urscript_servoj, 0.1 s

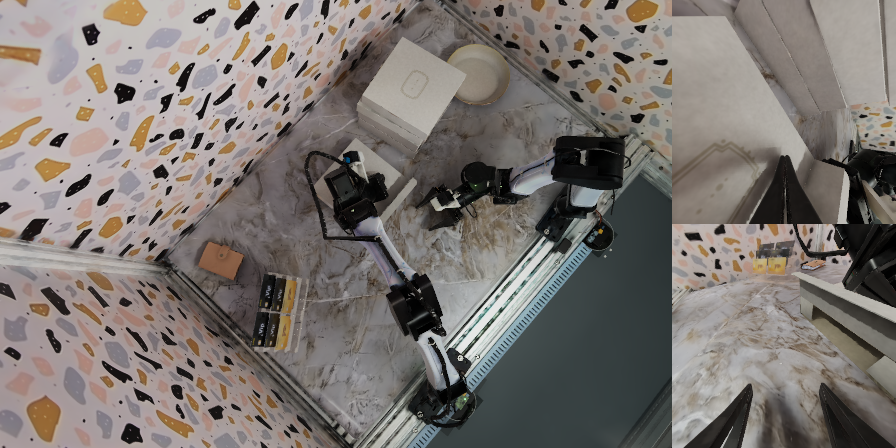R joints 28 112 28 56 -36 -9, 295 -34 29, 36 86 -37, 90 -43 -11, 69. L joints -24 143 117 -37 48 -6, 459 -36 57, -3 -80 -60, -49 -51 70, 0. Camera 367 282 1164, 10 -13 -99, -79 -62 0
servoj([0.4957, 1.9463, 0.4853, 0.9745, -0.6261, -0.1597]) # right
rq_move(68) # right
servoj([-0.4129, 2.4970, 2.0378, -0.6542, 0.8306, -0.1010]) # left
rq_move(255) # left

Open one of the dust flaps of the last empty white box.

servoj([0.6789, 1.9507, 0.4892, 1.0833, -0.1808, -0.0365]) # right
rq_move(66) # right
servoj([-0.4177, 2.5035, 2.0362, -0.6525, 0.7875, -0.1056]) # left
